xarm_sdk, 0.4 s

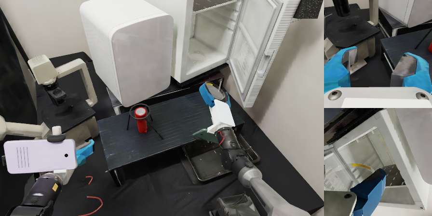R 366 -391 294, 96 -29 0, 25 85 45, 98. L 342 145 269, 86 -31 -40, -34 -94 0, 70. Camera -121 37 839, 63 -27 -73, -39 -92 0
right.set_servo_cartesian([365.6, -390.8, 294.4, 90.1, 63.1, 73.5])
right.set_gripper_position(616)
left.set_servo_cartesian([341.9, 145.0, 269.4, 179.6, -66.3, -19.3])
left.set_gripper_position(439)

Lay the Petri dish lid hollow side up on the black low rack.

right.set_servo_cartesian([363.2, -385.8, 238.7, 130.9, 77.0, 114.1])
right.set_gripper_position(589)
left.set_servo_cartesian([342.1, 145.1, 269.4, 179.4, -66.3, -19.1])
left.set_gripper_position(440)
